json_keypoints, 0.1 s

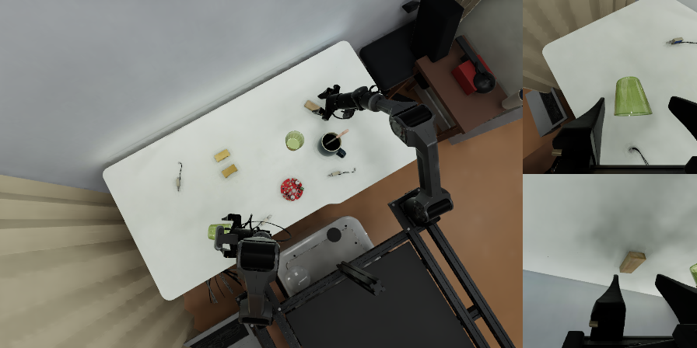R 508 -264 53, 44 37 -82, -64 77 0, 62. L 250 307 90, 37 53 -76, 82 -58 0, 99. Camera 225 162 1258, 13 -7 -99, -50 -87 0
{"right": {"points": [454.9, -308.6, 150.6, 534.3, -296.2, 52.5, 482.0, -232.8, 52.6]}, "left": {"points": [204.8, 243.3, 181.7, 298.6, 272.4, 90.5, 201.0, 341.1, 90.2]}}

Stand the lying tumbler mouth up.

{"right": {"points": [454.8, -308.7, 150.7, 534.2, -296.4, 52.5, 482.0, -232.9, 52.7]}, "left": {"points": [208.2, 248.2, 165.2, 302.0, 277.3, 73.9, 204.6, 346.9, 74.6]}}
